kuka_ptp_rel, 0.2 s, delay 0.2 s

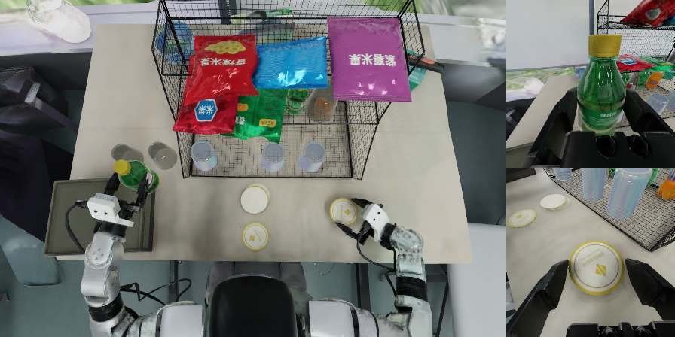R joints 15 -62 -12 7 37 0 64, 217 -261 45, 51 65 -57, 77 -64 -3, 78. L joints 8 56 50 -33 -71 40 -8, 292 259 249, 97 -22 -5, -22 -98 0, 53. Camera 136 -3 843, 26 0 -96, -3 -100 -1

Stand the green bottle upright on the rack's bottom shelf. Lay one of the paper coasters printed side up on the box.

R: PTP_REL {A1 -0.92, A2 -0.33, A3 0.68, A4 -0.92, A5 0.10, A6 0.95, A7 -0.30}
R: GRIP(65.9)
L: PTP_REL {A1 -2.08, A2 -0.59, A3 -4.47, A4 -3.09, A5 -0.43, A6 -0.03, A7 5.64}
L: GRIP(46.5)
